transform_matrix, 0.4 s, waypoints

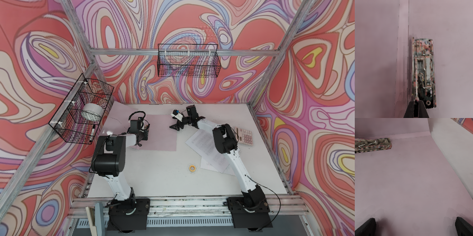R 539 91 18, 21 88 -43, 97 -23 0, 88. L 431 292 34, 64 -3 -77, -5 -100 0, 5. Camera -115 72 873, 63 -2 -78, -2 -100 1
right matrix: 0.104 0.972 0.209 0.539 0.420 -0.233 0.877 0.091 0.902 -0.003 -0.432 0.018; gripper: 0.088
left matrix: 0.770 -0.051 0.636 0.431 -0.041 -0.999 -0.031 0.292 0.637 -0.002 -0.771 0.034; gripper: 0.005

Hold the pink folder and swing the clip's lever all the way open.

right matrix: 0.157 0.966 0.203 0.537 0.454 -0.254 0.854 0.087 0.877 -0.042 -0.478 0.004
left matrix: 0.857 -0.056 0.512 0.433 -0.048 -0.998 -0.030 0.292 0.512 0.002 -0.859 0.040; gripper: 0.000
